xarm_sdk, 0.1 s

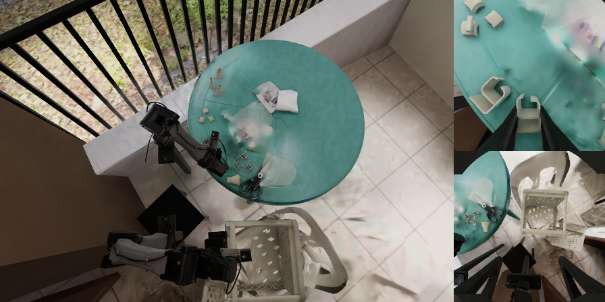R 275 -268 314, 44 3 -90, 3 -100 -2, 92. L 240 171 27, 19 49 -85, 94 -34 2, 31. Camera 279 -166 1180, 2 27 -96, 100 -7 0
right.set_servo_cartesian([274.5, -268.2, 314.0, -178.8, -26.4, 1.1])
right.set_gripper_position(850)
left.set_servo_cartesian([240.1, 171.1, 26.5, 178.9, -31.8, 70.8])
left.set_gripper_position(289)

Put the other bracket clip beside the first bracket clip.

right.set_servo_cartesian([274.4, -268.2, 314.1, -178.7, -26.4, 1.0])
left.set_servo_cartesian([237.5, 172.3, 26.5, 180.1, -31.7, 70.3])
left.set_gripper_position(0)
